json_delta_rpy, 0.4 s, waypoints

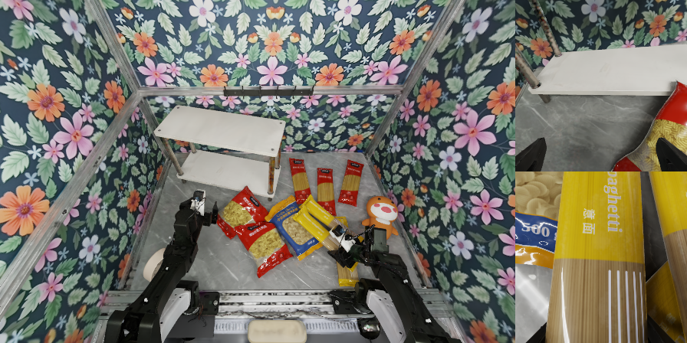R 185 -250 41, 46 44 -77, 68 -74 -1, 65. L 327 281 164, 95 -6 -31, -12 -98 -15, 95. Camera -108 60 897, 63 0 -78, 0 -100 -1

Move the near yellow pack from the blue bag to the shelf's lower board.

{"right": {"position": {"x": 18.4, "y": 44.2, "z": 93.3}, "rotation": {"roll": 0.5, "pitch": -2.2, "yaw": 13.1}, "grip": 0.26}, "left": {"position": {"x": -51.3, "y": -83.6, "z": 9.9}, "rotation": {"roll": 1.5, "pitch": 17.2, "yaw": -27.9}}}
